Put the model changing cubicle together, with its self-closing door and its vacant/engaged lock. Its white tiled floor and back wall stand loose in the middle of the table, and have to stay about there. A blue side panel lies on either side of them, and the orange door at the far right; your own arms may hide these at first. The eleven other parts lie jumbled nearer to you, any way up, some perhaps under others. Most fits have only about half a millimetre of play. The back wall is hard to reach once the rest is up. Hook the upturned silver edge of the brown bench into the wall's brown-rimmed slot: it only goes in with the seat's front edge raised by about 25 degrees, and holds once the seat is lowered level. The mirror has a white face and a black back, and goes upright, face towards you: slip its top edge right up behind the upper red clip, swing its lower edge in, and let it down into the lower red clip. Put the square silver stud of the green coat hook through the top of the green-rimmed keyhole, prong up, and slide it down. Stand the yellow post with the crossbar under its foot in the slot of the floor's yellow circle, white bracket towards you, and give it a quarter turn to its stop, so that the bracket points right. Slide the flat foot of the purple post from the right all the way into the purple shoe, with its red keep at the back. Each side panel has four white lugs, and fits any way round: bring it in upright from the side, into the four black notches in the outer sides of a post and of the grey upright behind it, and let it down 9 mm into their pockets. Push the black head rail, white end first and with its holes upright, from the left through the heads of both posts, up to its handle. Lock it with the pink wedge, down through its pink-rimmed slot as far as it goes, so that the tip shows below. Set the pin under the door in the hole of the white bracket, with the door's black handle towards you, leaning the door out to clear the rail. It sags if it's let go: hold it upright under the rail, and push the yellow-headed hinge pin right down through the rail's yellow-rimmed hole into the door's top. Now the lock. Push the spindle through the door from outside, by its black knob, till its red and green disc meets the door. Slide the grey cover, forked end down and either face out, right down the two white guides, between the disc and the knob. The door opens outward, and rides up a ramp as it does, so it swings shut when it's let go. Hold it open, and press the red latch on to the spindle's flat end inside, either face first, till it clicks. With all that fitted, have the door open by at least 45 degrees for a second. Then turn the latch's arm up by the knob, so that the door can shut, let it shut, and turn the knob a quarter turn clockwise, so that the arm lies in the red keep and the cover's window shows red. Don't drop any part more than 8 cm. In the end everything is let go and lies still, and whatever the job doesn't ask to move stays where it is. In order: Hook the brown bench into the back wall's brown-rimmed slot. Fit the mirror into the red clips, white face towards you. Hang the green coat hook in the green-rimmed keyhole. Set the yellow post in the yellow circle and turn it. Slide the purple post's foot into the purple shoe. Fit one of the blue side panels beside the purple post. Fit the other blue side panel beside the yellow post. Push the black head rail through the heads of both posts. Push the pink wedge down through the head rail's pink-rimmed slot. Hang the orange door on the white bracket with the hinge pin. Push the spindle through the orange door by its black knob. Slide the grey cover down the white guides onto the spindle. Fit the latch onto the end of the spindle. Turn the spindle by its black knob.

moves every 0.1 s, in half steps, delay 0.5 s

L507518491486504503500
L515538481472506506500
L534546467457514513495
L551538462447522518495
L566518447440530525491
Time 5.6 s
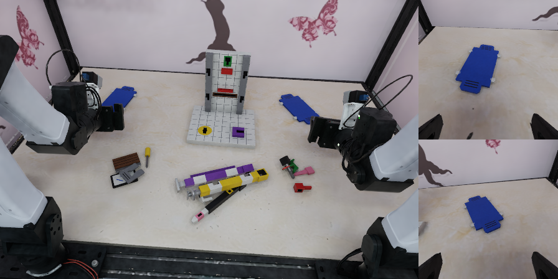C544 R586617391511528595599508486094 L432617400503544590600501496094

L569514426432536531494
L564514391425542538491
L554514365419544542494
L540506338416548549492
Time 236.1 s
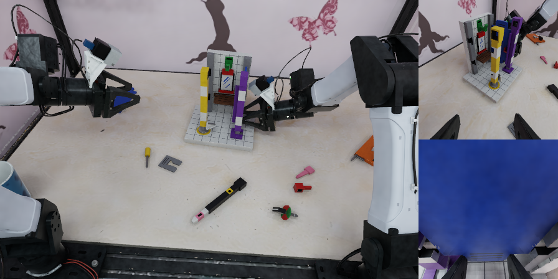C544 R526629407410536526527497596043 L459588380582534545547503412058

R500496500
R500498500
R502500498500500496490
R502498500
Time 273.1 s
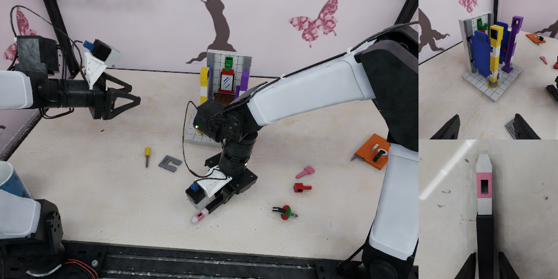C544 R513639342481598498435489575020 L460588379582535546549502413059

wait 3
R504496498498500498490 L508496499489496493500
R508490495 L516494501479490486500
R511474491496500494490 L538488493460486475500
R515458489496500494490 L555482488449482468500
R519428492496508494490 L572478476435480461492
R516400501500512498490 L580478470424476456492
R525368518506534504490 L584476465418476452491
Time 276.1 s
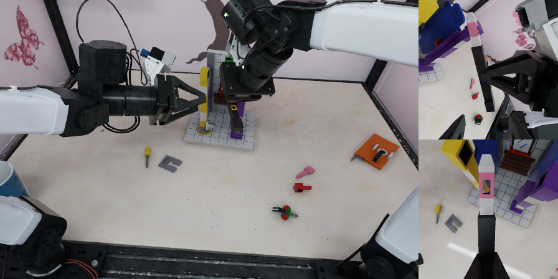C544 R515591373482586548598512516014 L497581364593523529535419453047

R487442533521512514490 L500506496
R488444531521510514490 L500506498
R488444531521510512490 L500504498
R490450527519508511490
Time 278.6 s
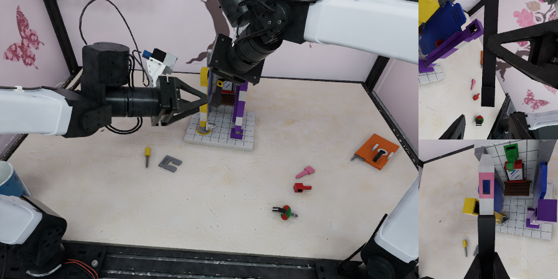C544 R509582382479577560595532492014 L498583365593524528535419454047

L518468521514498495500
L512466519514496495500
L509464517513496493500
L507464517513496493500
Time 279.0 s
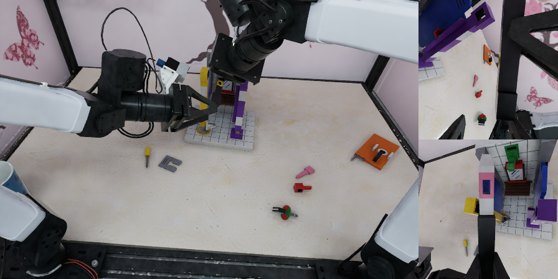C544 R509582382479577560594532493014 L504588365593527524536418455047

L507464517512498493500
L505468518512498495500
L505472516510498495500
L503482510508498497500
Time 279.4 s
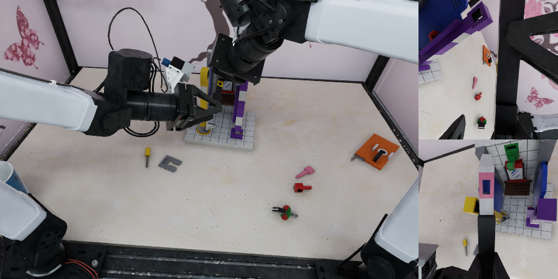C544 R509582381479577560595532493014 L506588366593527524536419454047

L500494504
hold
hold
L500500500500500500460
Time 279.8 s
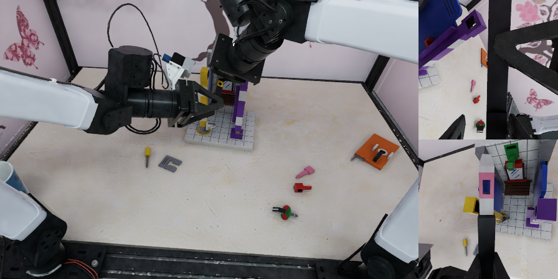C544 R509582381479577560595532493014 L507585367593525526534420451047

L500500500500500500460
L500500500500500500472
L500504500498500502485
L500504500498500502485
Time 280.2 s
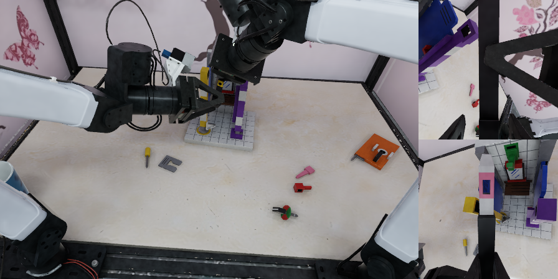C544 R509582381479577560595532493014 L507584368594523527534420450047

L500504500498500502485
L500504500
hold
L500504500
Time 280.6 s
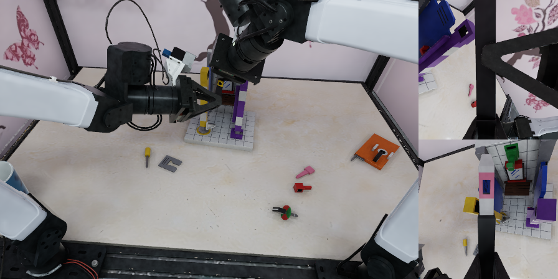C544 R509582381479577560595532493014 L507583368594522526533421449015

hold
hold
L498504500
hold
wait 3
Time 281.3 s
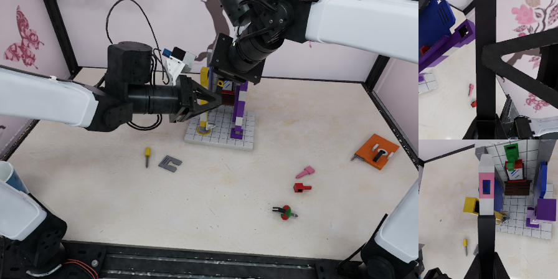C544 R509582381479577560594532493014 L507583368594523526533420449015

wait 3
R500502500500502500514
R500502500500502500514
R500502500500500500512
L502496498
L502492500
L502492500
R506500494498502498500 L500492500
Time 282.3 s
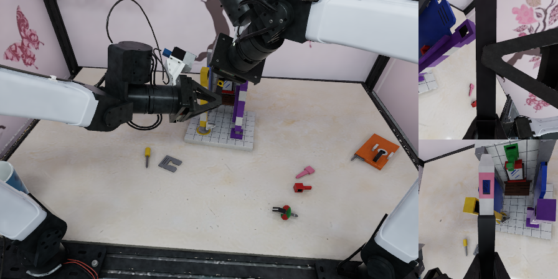C544 R509582382479577560594532493020 L507584368593524526534421450015

R511498487 L502492500
R520480470496502496500 L502492500
R527464456 L500492500
R524446452500500500500 L500494500
R519436456
R512454473
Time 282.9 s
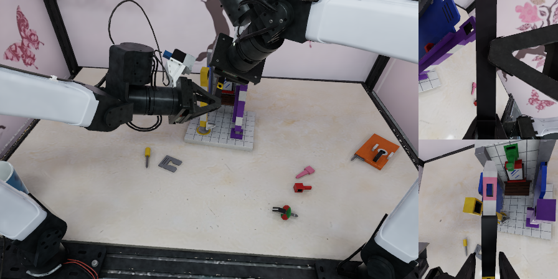C544 R509582381479577560595532492026 L507585368593525526536421450015

R509478485
R507500491
R505506492
R504504494
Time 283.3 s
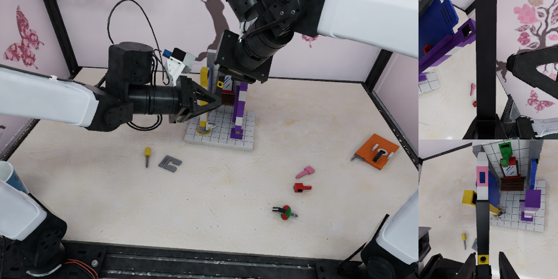C544 R512577377479578560595531492026 L507584368593524527535421450015

R502502496
hold
hold
hold
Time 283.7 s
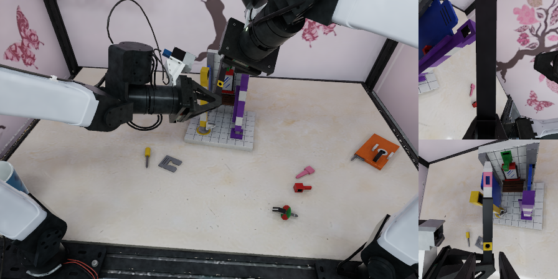C544 R513572374479577560594532493026 L507584368593524527534421450016

hold
hold
hold
hold
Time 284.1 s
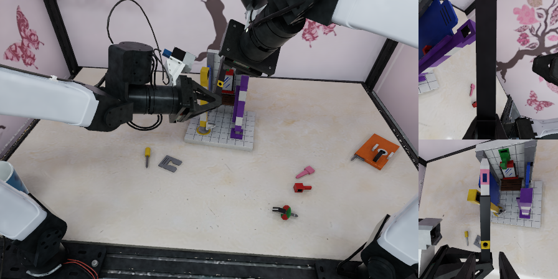C544 R513573374480578560595531492026 L507584368593524527534421450016

hold
R499506508504476502500 L491498513524500504490
R497514514506454502500 L484494525549500510490
R528538530516428501513 L462492551586496523490
R562556543524410498513 L446492574611492534490
R591560539540400501516 L429494590626488546490
R597548531557394508510 L421498596633484554490
R600532502577396510514 L413502593633482564490
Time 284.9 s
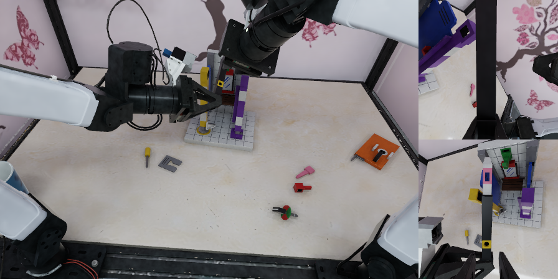C544 R513573374477577559595531496026 L507584368593523527535423447016

R601514484595400513509 L409504589630480570490
R599502460605414512508 L404502582626478576490
R598496446611426511500 L402500578623476581490
R574500446585448509500 L397502570617474587490
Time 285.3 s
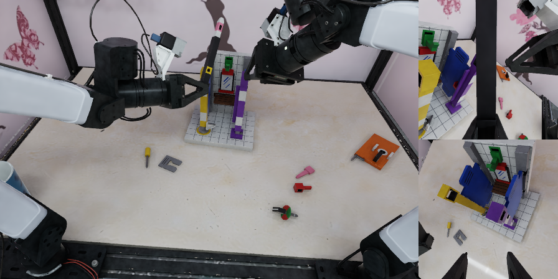C544 R530584382463575554593528525045 L498581378589519541545462419016

R553504454559468509500 L395502566613470592490
R515496467537476507500 L390500561608468596490
R494496472523480508500 L388500555602466598490
R486496477515482507500 L389500547590464595490
